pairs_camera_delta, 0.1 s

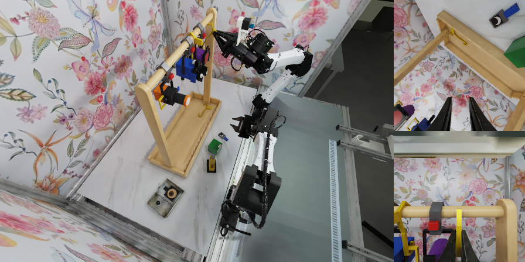R 82 -398 693, -83 -54 -15, 40 -76 52, 8. L 180 -41 823, -53 -28 80, -28 95 14, 26. Camera 883, -1 -56 -83

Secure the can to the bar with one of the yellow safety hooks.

R: position x=-2 y=-2 z=-3 rotation rx=-0.8 ry=+2.4 rz=-1.6 grip=-8 | L: position x=+0 y=+0 z=+0
